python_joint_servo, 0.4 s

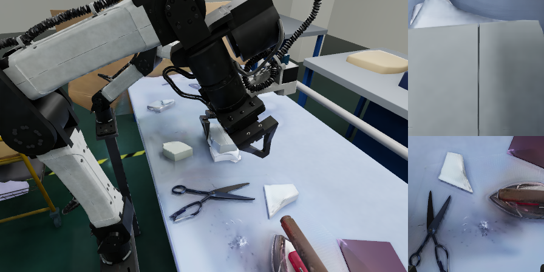R joints -13 78 99 -83 -5 -11, 283 -348 305, 48 -1 -88, -1 -100 1, 94. L joints -32 142 127 -75 18 63, 384 1 41, -15 -27 -95, -99 11 13, 94. Camera 81 -664 570, 28 76 -59, 94 -34 0
right.servo_j([-0.222, 1.363, 1.725, -1.446, -0.094, -0.189])
right.gripper.move(0.094)
left.servo_j([-0.552, 2.480, 2.224, -1.304, 0.314, 1.105])
left.gripper.move(0.094)

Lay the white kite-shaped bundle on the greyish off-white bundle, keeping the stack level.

left.servo_j([-0.549, 2.481, 2.234, -1.316, 0.307, 1.109])
